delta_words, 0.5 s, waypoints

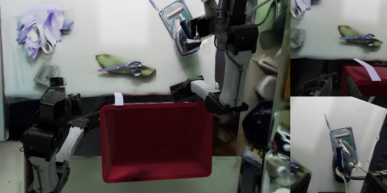R 271 697 231, -17 88 45, 94 0 35, 95. L -219 708 -67, 9 91 40, 98 -14 10, 26. Camera 1017, 8 99 -10, 100 -8 0

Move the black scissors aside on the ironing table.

R left 122 down 52 near 61 tipnear 6 ccw 28 tipright 15 close 48 L right 0 tipaway 0 open 1
